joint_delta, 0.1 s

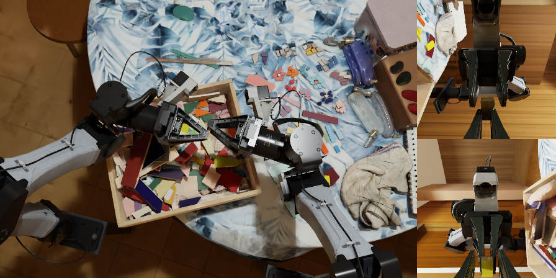R joints 27 91 42 49 -59 90, 284 -5 242, 7 100 0, -1 0 -100, 28. L joints -26 90 41 48 66 -89, 264 13 243, -3 -100 -1, 1 -1 100, 11. Camera 91 -43 984, 22 5 -97, 24 -97 0

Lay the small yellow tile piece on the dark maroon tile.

R500500500500499500501 L500500500500499500495
